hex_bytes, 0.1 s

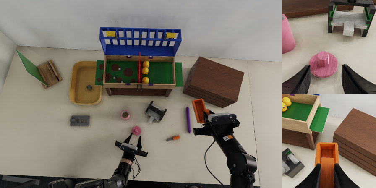R 280 705 123, -15 64 75, 98 0 19, 16. L 6 971 54, 30 44 85, 94 1 -34, 39. Camera 1002, 3 96 28, 100 -3 0

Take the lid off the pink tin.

800800800800800800FFF8097DB80A7EC7EF808923
